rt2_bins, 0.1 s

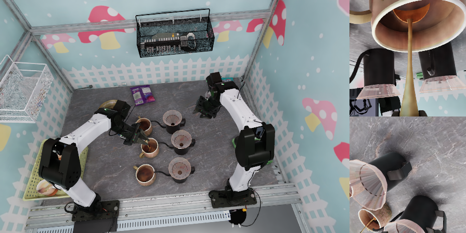R 361 -189 180, 18 41 -89, -36 -82 -45, 39. L 256 67 139, -20 -68 -70, 92 -38 10, 16. Camera -137 -48 933, 55 -3 -84, -8 -100 -2

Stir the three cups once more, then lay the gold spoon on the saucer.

0 128 128 128 128 128 128 147 131 124 128 128 128 128 255
